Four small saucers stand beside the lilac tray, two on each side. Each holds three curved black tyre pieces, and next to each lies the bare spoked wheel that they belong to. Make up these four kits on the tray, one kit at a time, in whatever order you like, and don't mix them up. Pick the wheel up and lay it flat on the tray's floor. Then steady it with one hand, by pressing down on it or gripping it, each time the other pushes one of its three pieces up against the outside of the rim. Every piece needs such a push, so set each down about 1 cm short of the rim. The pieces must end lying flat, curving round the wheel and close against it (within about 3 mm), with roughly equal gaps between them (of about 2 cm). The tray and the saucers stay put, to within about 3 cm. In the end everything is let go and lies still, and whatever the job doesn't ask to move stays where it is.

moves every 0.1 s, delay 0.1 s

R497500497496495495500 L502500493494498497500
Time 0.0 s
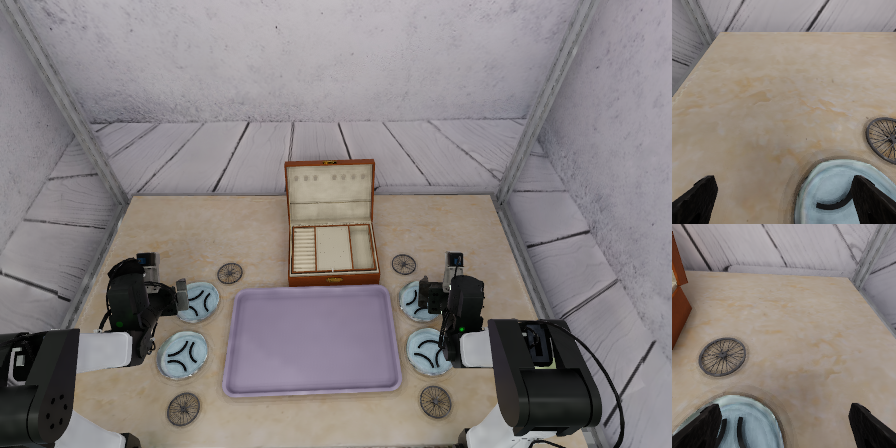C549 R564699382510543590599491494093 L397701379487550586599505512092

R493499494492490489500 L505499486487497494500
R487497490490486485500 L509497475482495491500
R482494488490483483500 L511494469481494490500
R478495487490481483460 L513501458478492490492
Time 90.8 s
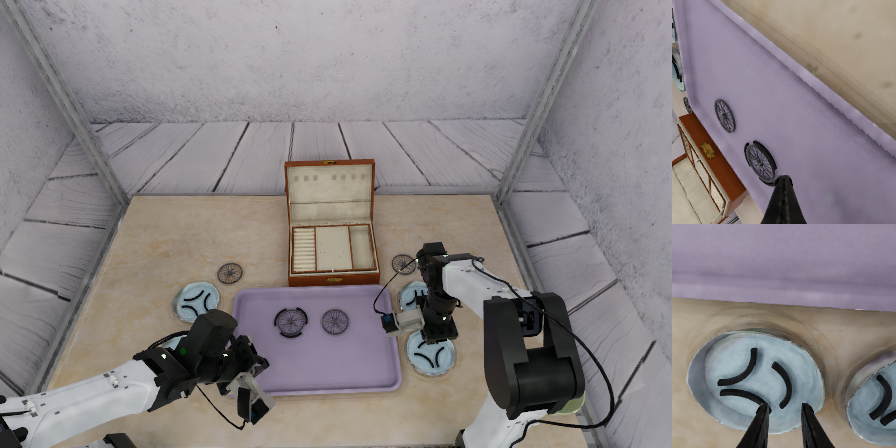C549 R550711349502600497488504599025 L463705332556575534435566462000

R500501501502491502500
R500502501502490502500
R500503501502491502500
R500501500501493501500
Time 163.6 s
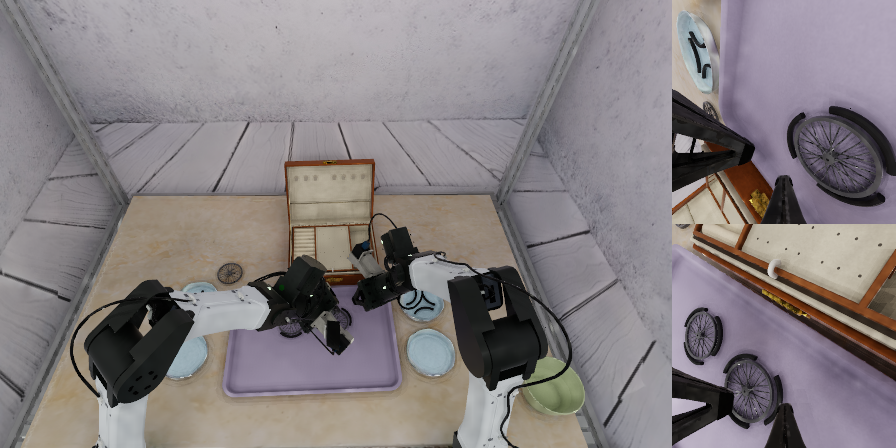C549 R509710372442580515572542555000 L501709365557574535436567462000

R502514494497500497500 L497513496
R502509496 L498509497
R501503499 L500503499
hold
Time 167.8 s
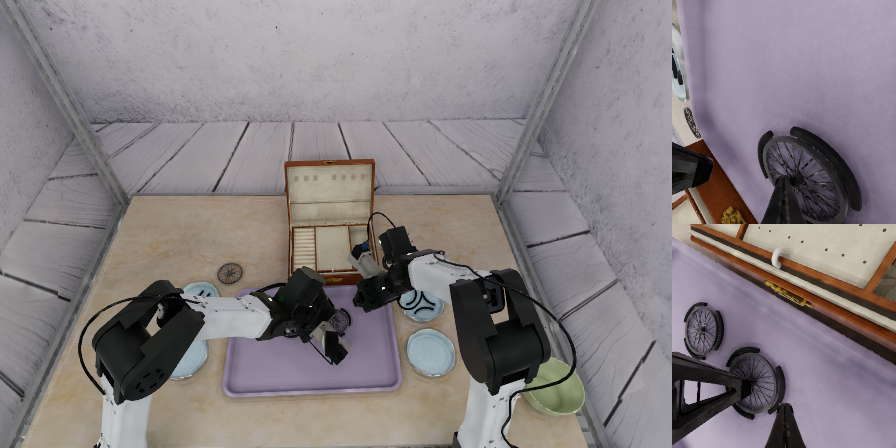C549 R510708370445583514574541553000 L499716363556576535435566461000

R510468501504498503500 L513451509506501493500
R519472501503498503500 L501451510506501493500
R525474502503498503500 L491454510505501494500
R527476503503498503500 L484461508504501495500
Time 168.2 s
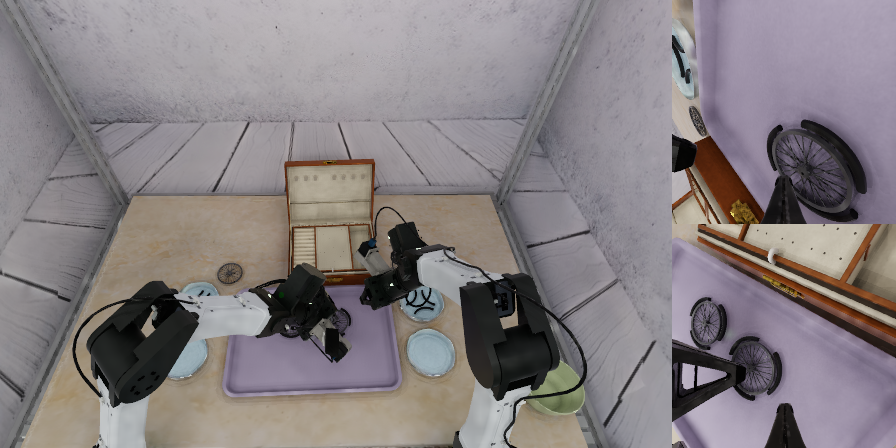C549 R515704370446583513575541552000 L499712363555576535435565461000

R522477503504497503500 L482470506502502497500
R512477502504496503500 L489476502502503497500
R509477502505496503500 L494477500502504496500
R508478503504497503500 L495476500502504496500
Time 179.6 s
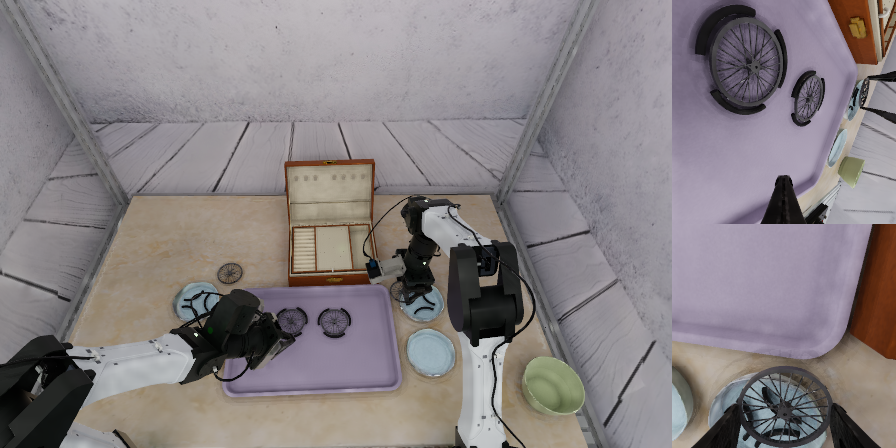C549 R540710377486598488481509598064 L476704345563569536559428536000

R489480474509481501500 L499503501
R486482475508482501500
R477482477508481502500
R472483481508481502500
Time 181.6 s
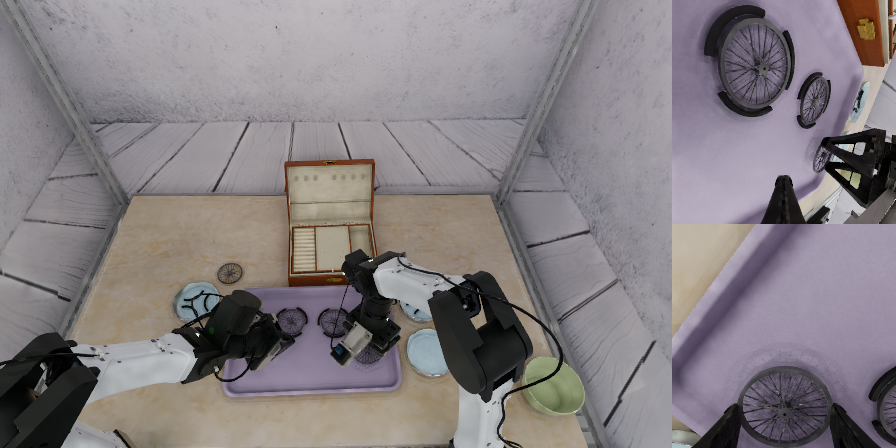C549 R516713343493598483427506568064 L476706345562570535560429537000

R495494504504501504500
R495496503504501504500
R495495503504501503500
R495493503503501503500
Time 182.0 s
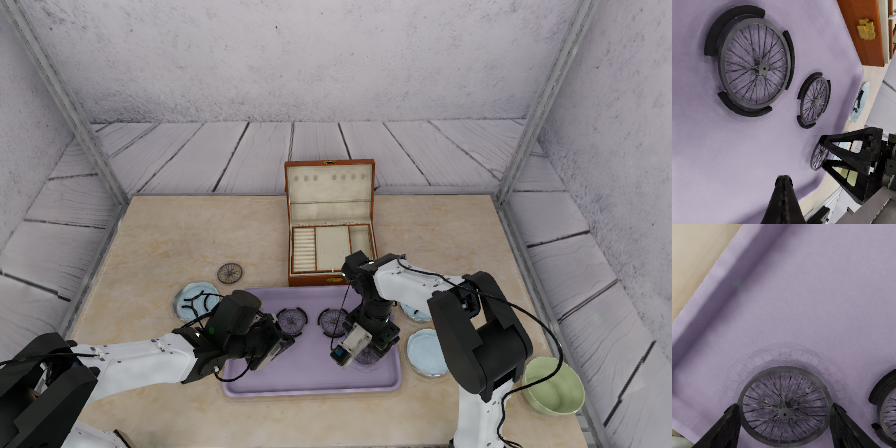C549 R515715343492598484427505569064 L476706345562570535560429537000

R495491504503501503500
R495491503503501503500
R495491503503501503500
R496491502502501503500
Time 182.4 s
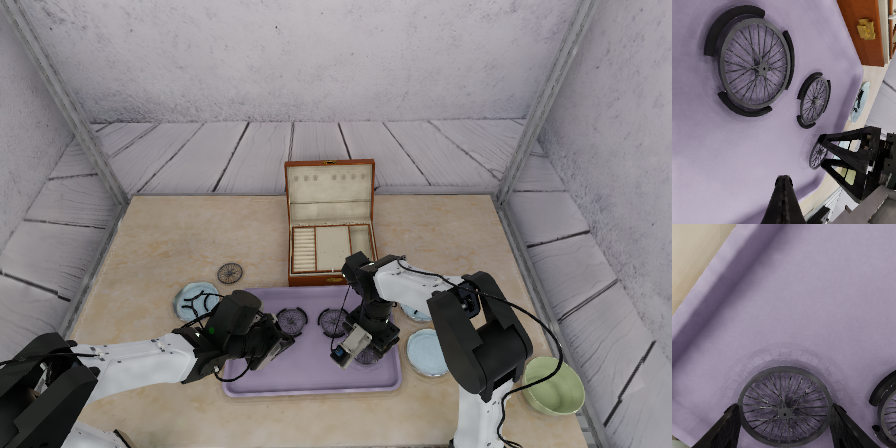C549 R515715343492599485428504569064 L476706345562570535560429537000

R496491502502501503500
R496491501502501502500
R497493501
R498496500
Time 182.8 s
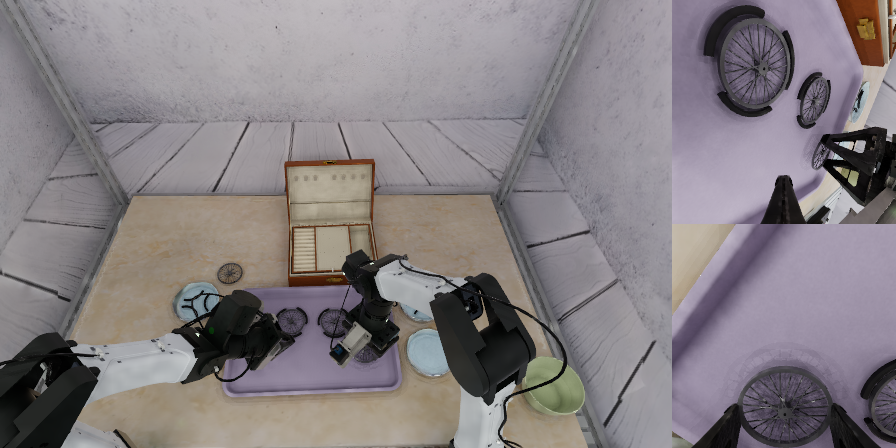C549 R515713344490599487428502570064 L476706345562570535560429537000

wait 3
R502504501
R503507502
R503510502
R503513502
R503513501
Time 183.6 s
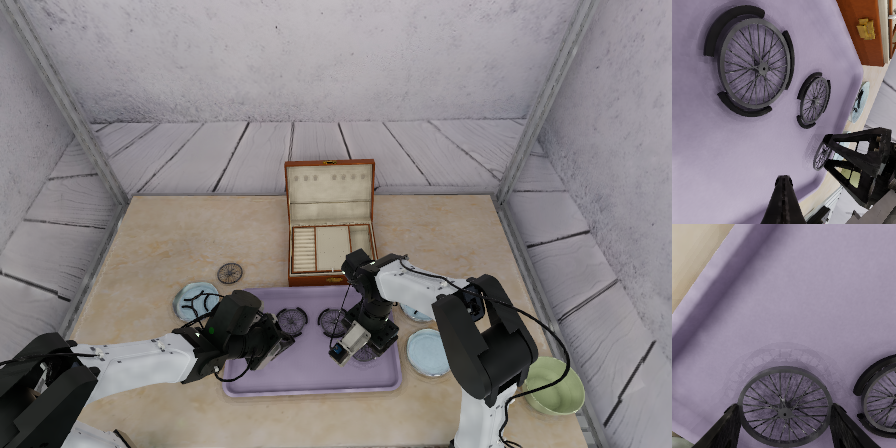C549 R514713344489599488428500570064 L476706345562570535560429537000

R503512500
R503511499
R503511499
R503511498
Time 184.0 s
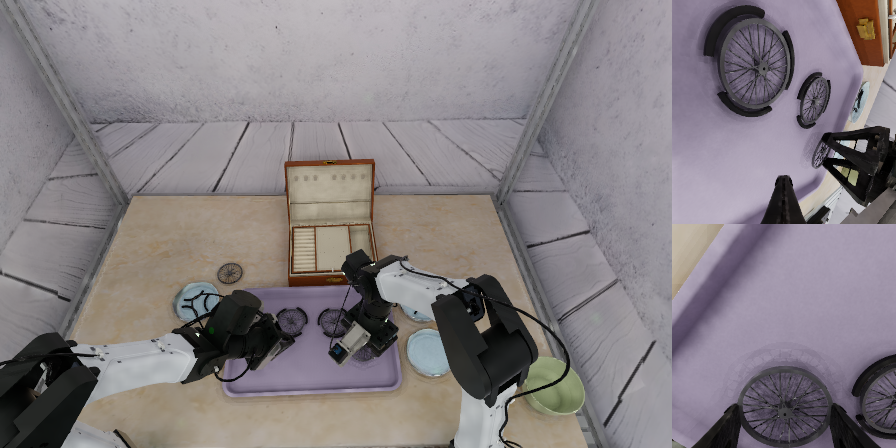C549 R514714345488599489428499570064 L476706345562570535560429537000

R503511498
R503510498498499499517
R502508499499499500517
R500494504501499501511
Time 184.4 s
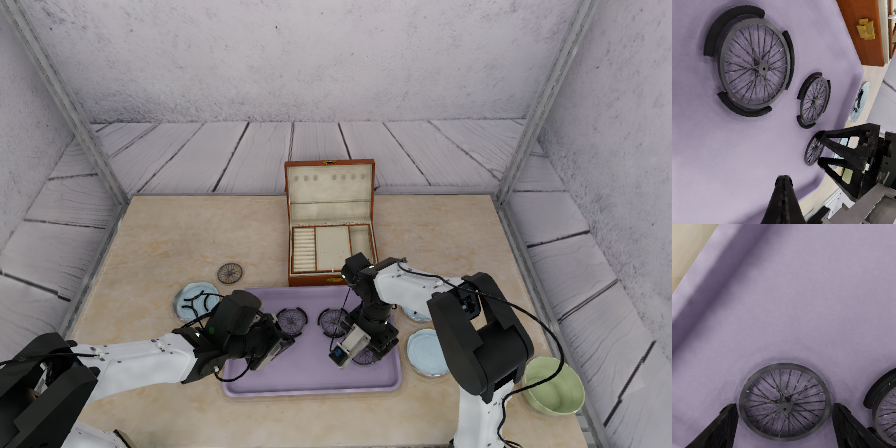C549 R514716344489599487428501570074 L476706345562570535560429537000

R498482507503499502500
R499478504501500501500
R500475500500500500500
R505471502500506498500
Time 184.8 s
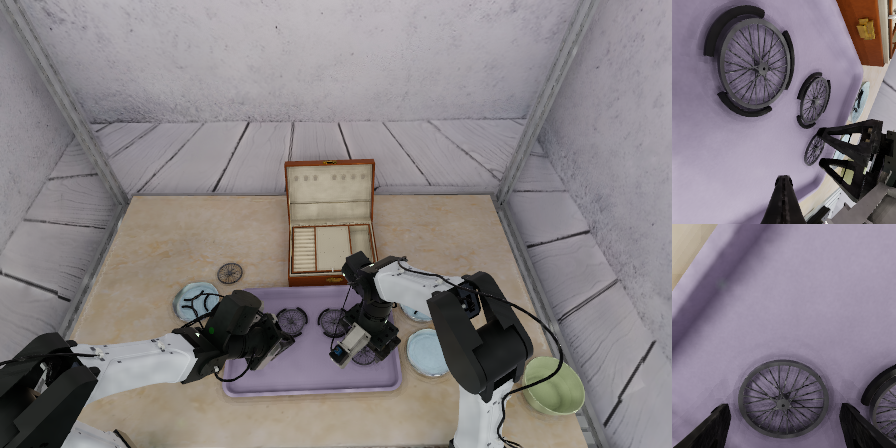C549 R514715344489599487428501569080 L476706345562570535560429537000

R509468504502513496500
R520469514503518495500
R531473521504520493500
R531479520504517494500
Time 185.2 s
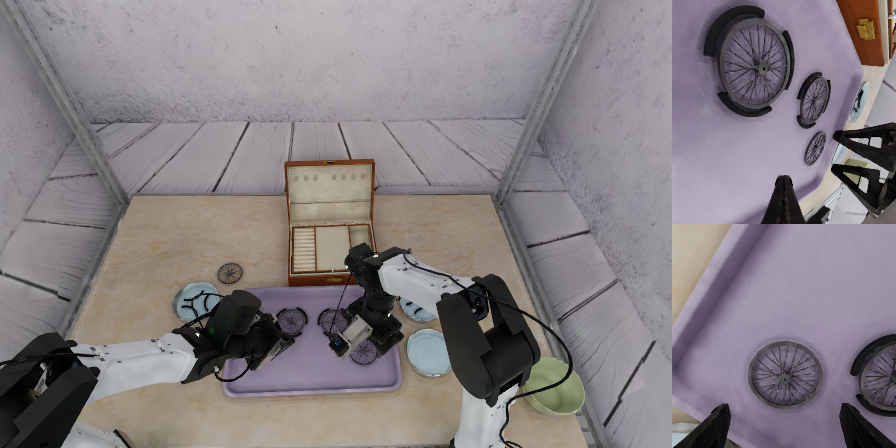C549 R517709346490599488435503576080 L476706345562570535560429537000

R533484521504515493460
R534487522504514493460
R533487525505513494464
R537490528505515494484
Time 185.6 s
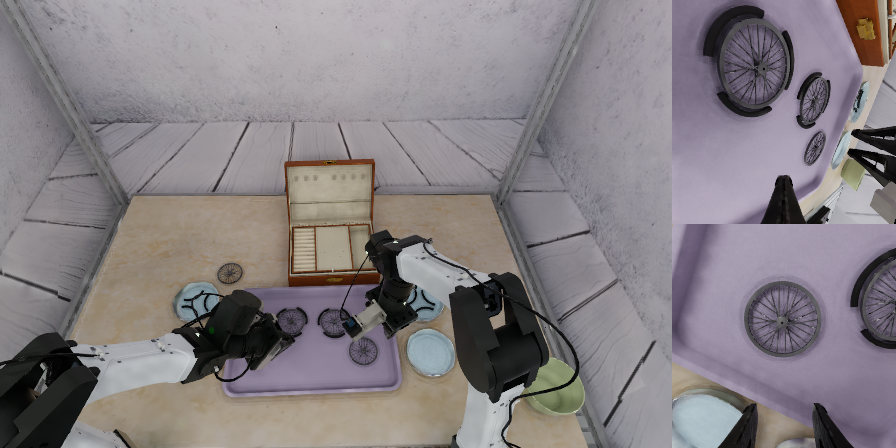C549 R526707353492599491448504586037 L476705345562570535560429537000

R539493527504515493492
R536495525503514493500
R537497525503514493500
R536498524503514493500
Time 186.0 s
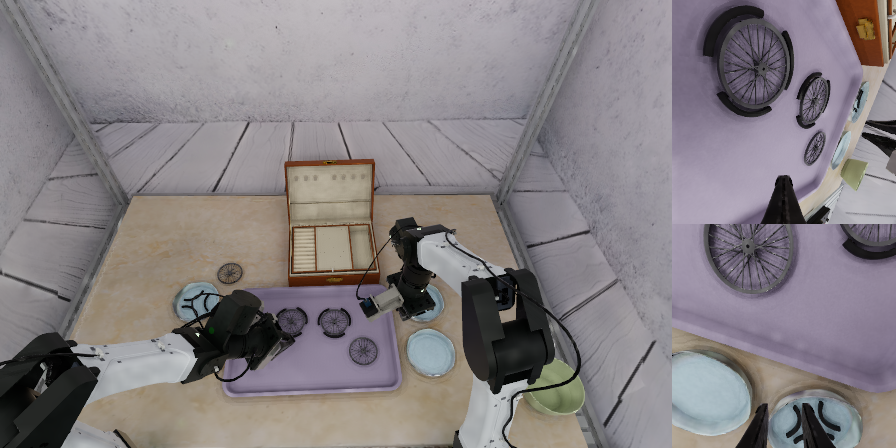C549 R537706361495600496462502592026 L476705345562570535560429537000

R534498523503513494500
R526498519503510495500
R519501516502506496500
R515505514502503496500
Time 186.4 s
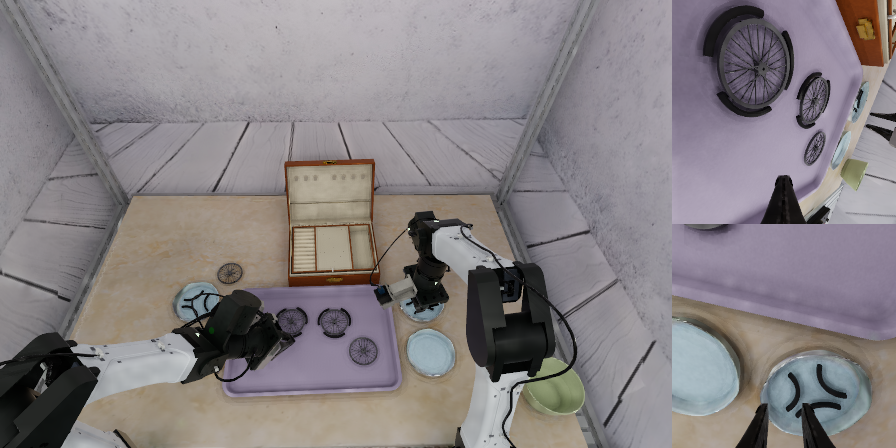C549 R546707367498600497473502596026 L476705345562570535560429537000

R514507514502502497500
R513506513503501497500
R512503513503500497500
R509500511503499497500
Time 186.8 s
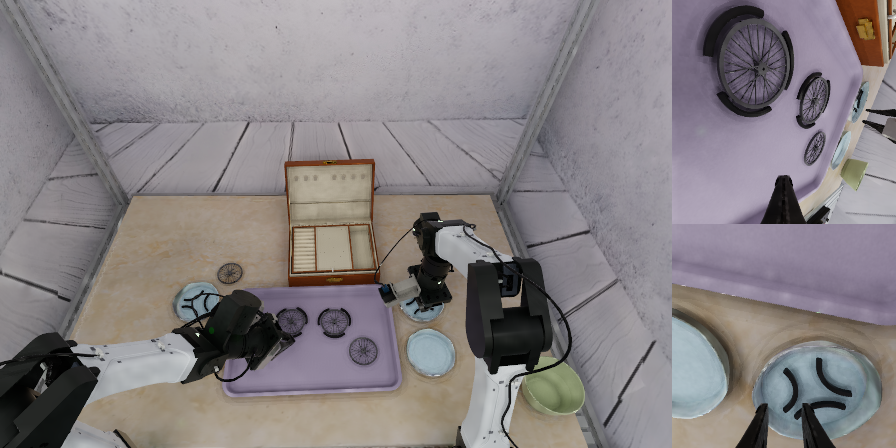C549 R549710369498600496476503597026 L476705345562570535560429537000

R507502509503499497500
R505503508503499497500
R505505507503500497500
R505508505
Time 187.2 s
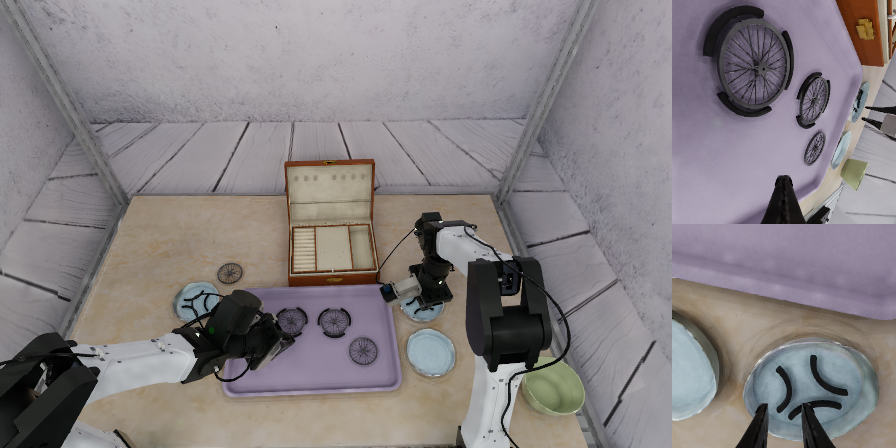C549 R550711370498600498475501597026 L476705345562570535560429537000

R505507503
R505504502
R505502502
R505501501
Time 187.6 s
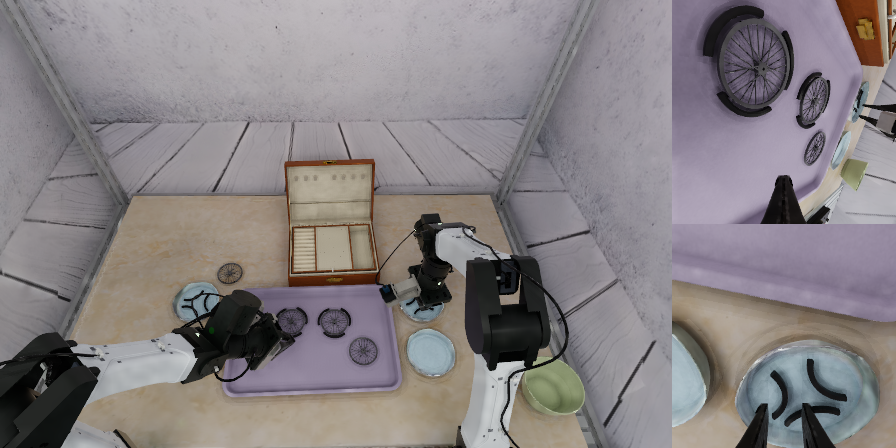C549 R550713371498600499475501597026 L476705345562570535560429537000

R505501501
R505501500
R504500500
R503500500
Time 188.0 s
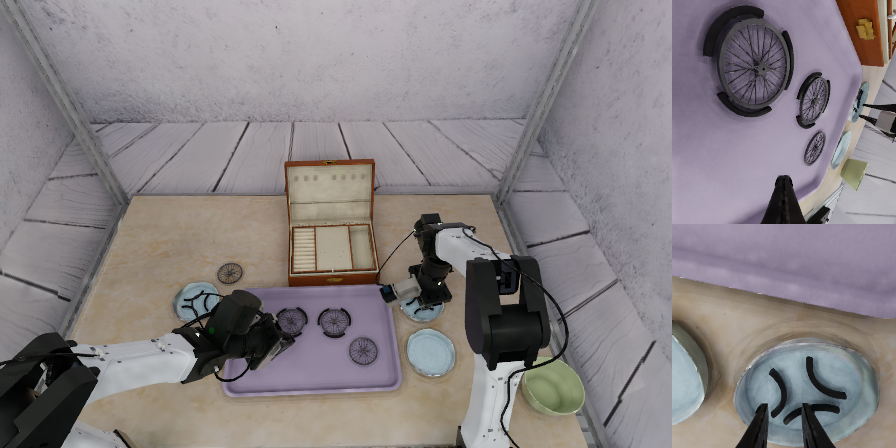C549 R550713371500600499475501597026 L476705345562570535560429537000

hold
hold
hold
hold
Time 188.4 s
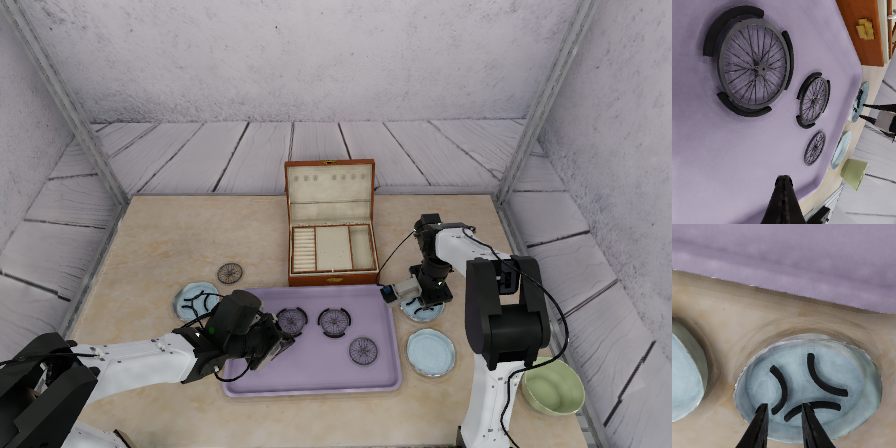C549 R551713371501600499475501597026 L476705345562570535560429537000

hold
R500504499499501501500
R499507499499503501500
R499511499499503501500
R499512500
R499512500
R499512500
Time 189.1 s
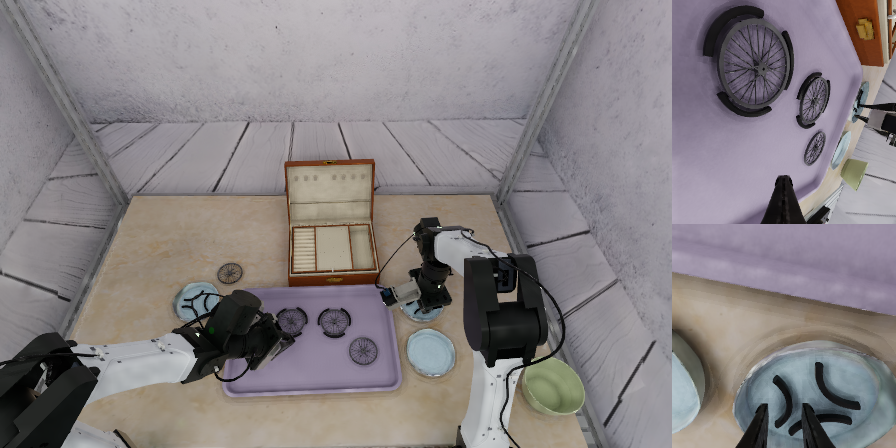C549 R551716370501600498477503597026 L476705345562570535560429537000

R499510500500501501500
R499509500
R499509499
R499509499
R499509499
R499509498
R499509498
R499510498
R499509498499501501482
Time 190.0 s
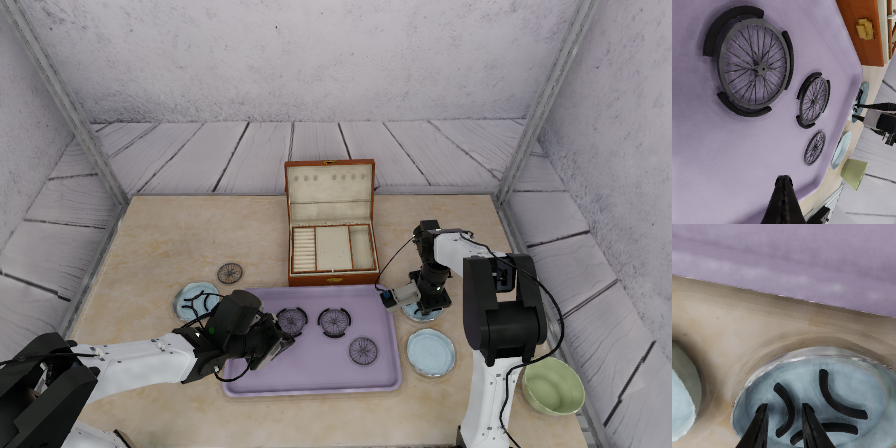C549 R551717370501600498477503597026 L476705345562570535560429537000

R499509498498501501482
R500507495497501500492
R500506493496501500500
R499499495497501500500
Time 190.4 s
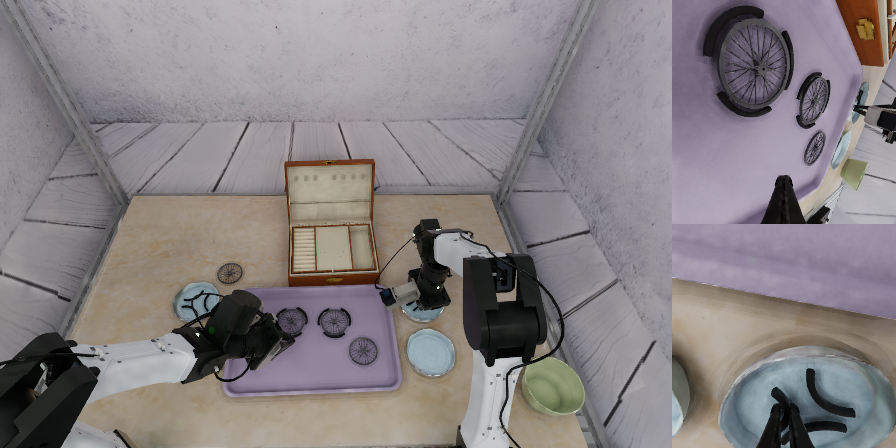C549 R551717372501600500477500597008 L476705345562570535560429537000

R499493497499501500500
R499485497
R500476497
R496469496499508500500
R492463498501515500500
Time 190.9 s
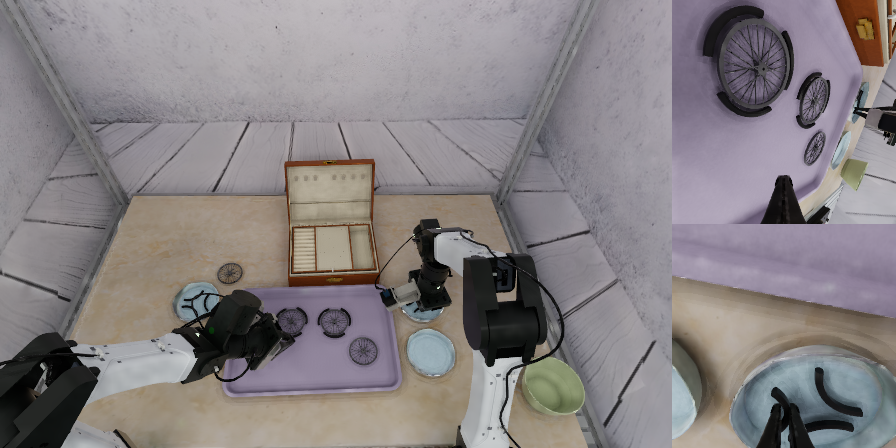C549 R551716370501600497477503597008 L476705345562570535560429537000

R480464492502519500500
R469466486503521500500
R468472486503517501500
R465480483502518501500
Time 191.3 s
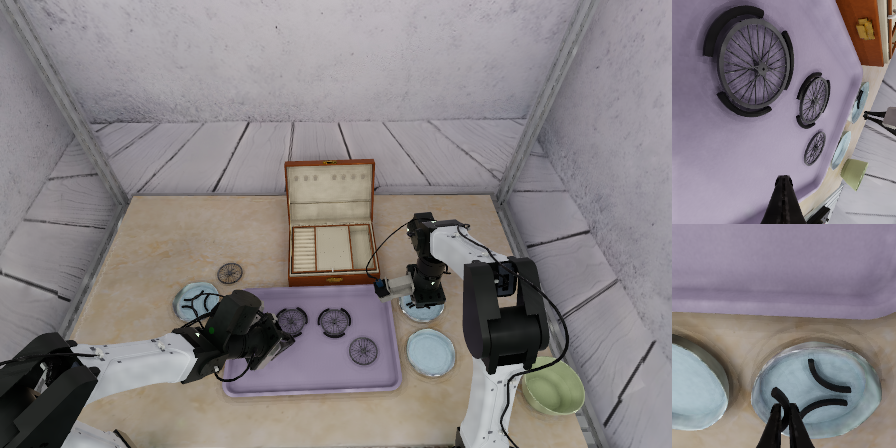C549 R546709369501600498493503600008 L476705345562570535560429537000

R465487480501519501500
R464490479500519501500
R460490479501519501500
R462490481502519501500
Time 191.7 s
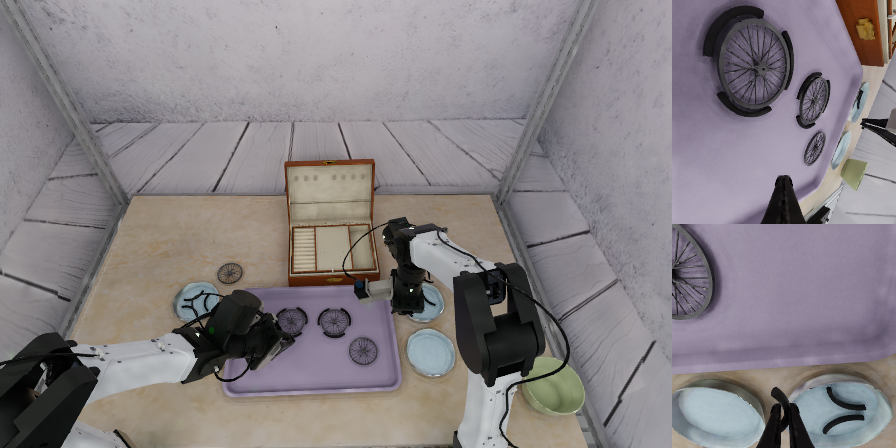C549 R535708363502600496507503600008 L476705345562570535560429537000

R465491482503519501500
R475491487503515501500
R480495492504515502500
R484499496504515502500
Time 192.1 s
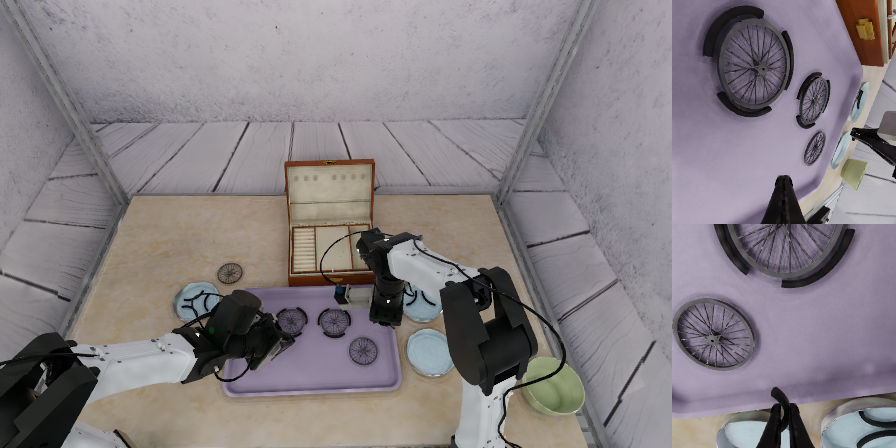C549 R525708356503600495521504598008 L476705345562570535560429537000

R485501497504514502500
R484500499505512502500
R486500501505510502500
R490498502504507502500
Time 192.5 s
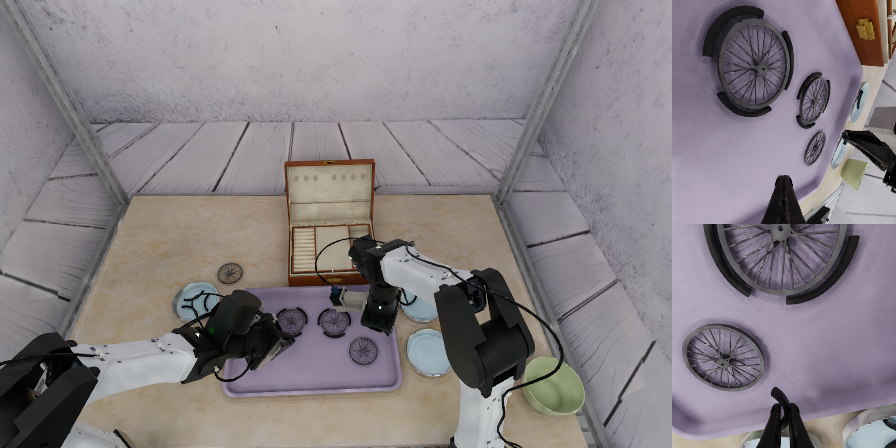C549 R522711354503600495533503594008 L476705345562570535560429537000

R493499503504508502500
R494501503504509502500
R495503503503511502500
R494504503503511502500
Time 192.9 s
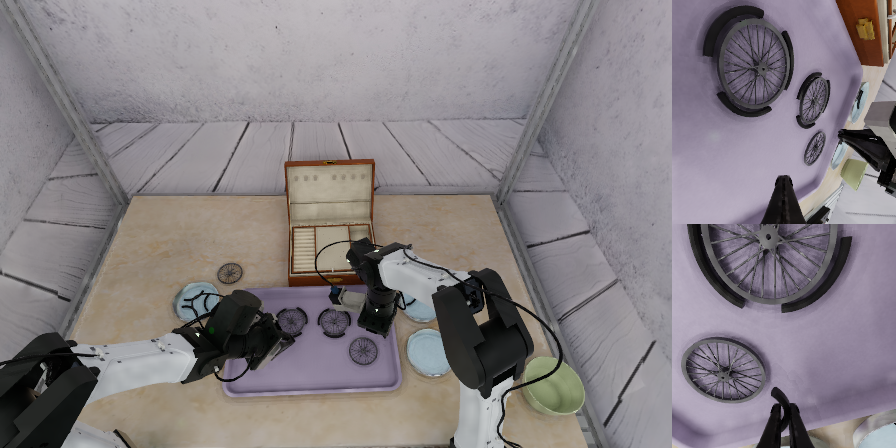C549 R522712354503600496540502591008 L476705345562570535560429537000

R494502504503509502500
R494501503502506502500
R494500503502503502500
R495500502
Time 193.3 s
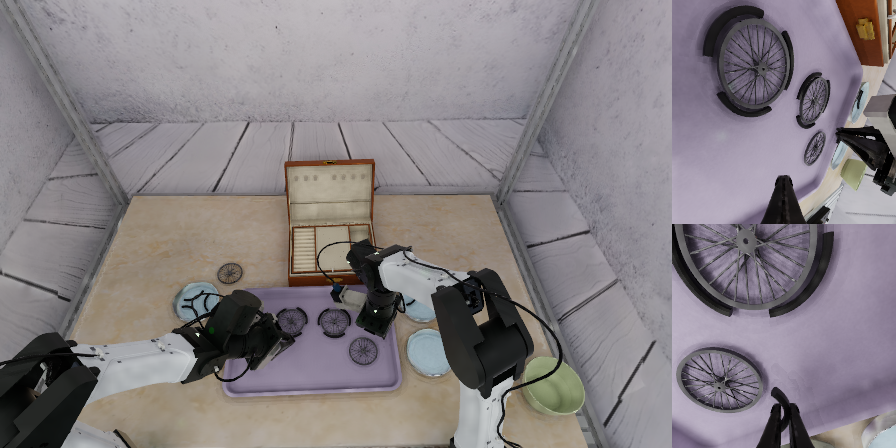C549 R522713354502600497548501588008 L476705345562570535560429537000

R495499502
R495499501
R495499501
R496499501
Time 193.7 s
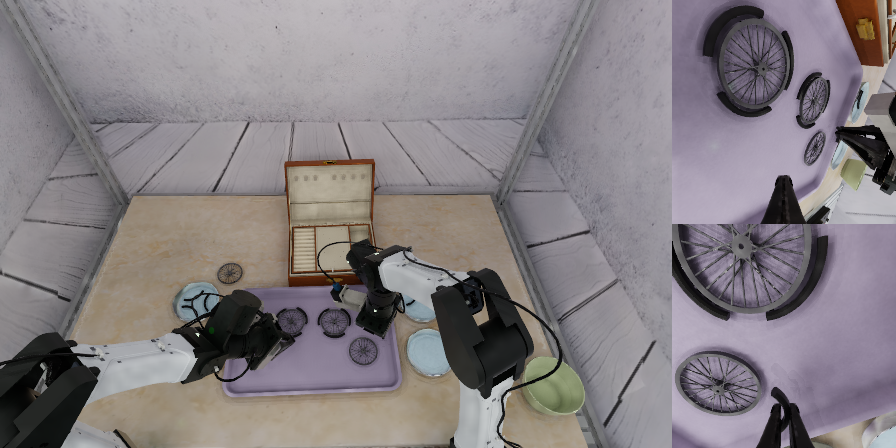C549 R521713355502600498549501587008 L476705345562570535560429537000

R497499500
R498499500
hold
hold
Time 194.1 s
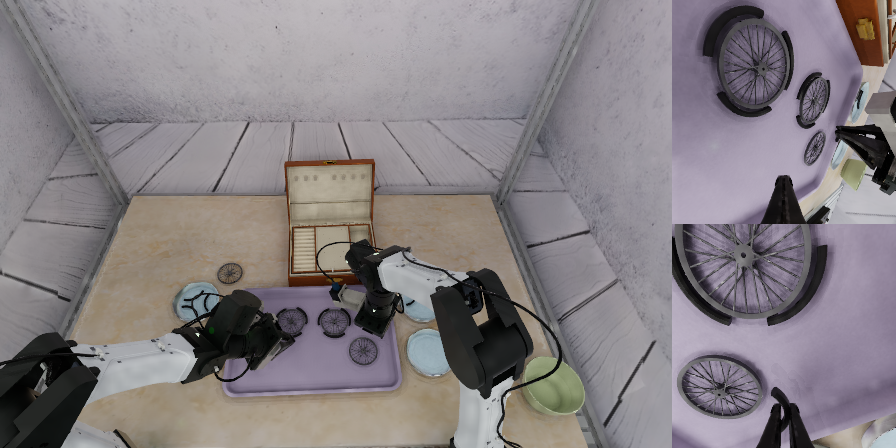C549 R521713355501600499548500587007 L476705345562570535560429537000

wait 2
R497500500500496500500
R494500501500492500500
R494503501500491500500
R495507502500492500500
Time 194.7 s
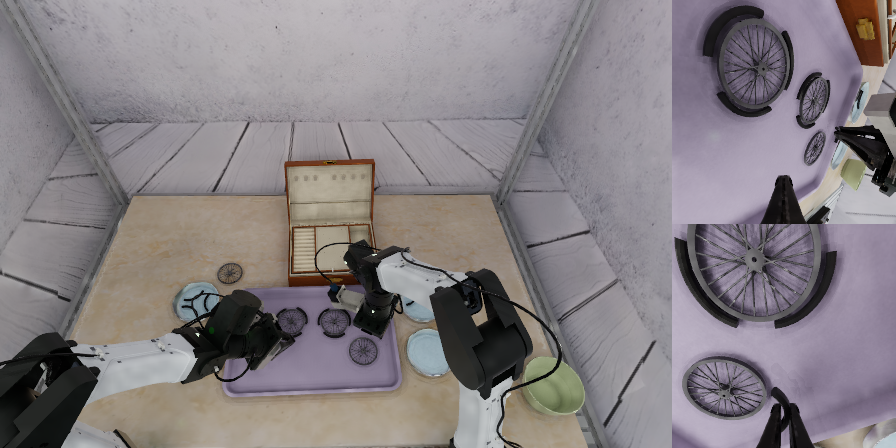C549 R519713354501600499546501589007 L476705345562570535560429537000

R497509503501494500500
R498511503501496500500
R499509502
R500507501
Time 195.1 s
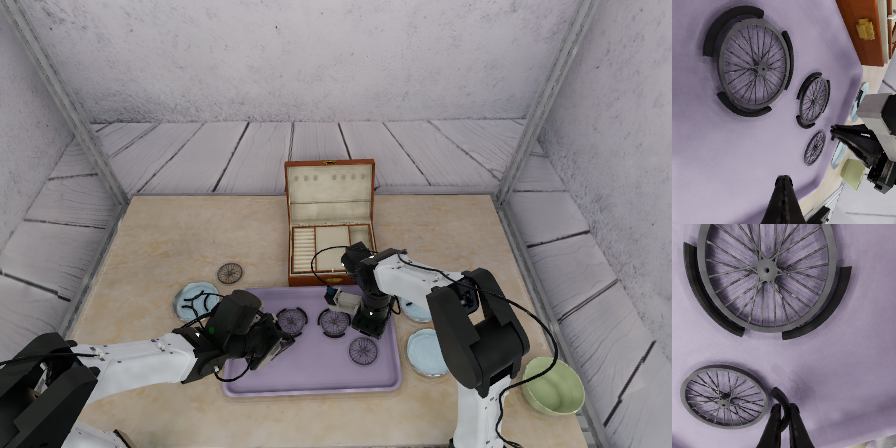C549 R518715355500600499542500591007 L476705345562570535560429537000

R501505501
R501504500
R501504500
R501504500
